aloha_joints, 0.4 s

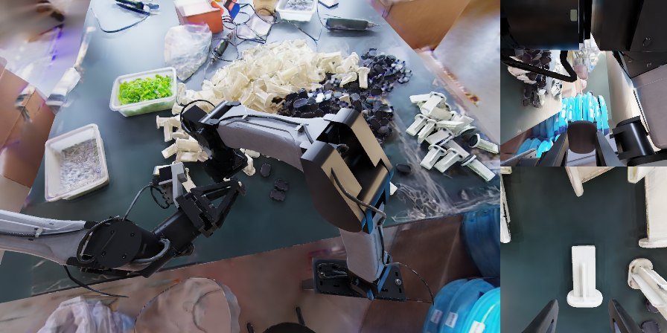R joints 56 118 94 -60 1 10, 235 38 65, 6 9 -99, 71 -70 -2, 52. L joints -93 63 26 36 -49 -86, 115 -13 249, 72 -70 -1, -6 -7 100, 27. Camera -44 -80 628, 48 8 -87, 8 -100 -5
[-1.626, 1.094, 0.448, 0.630, -0.848, -1.509, 0.29, 0.977, 2.052, 1.645, -1.038, 0.016, 0.175, 0.56]

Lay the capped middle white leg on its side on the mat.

[-1.626, 1.094, 0.448, 0.630, -0.848, -1.509, 0.24, 0.975, 2.094, 1.662, -1.042, 0.012, 0.165, 0.56]
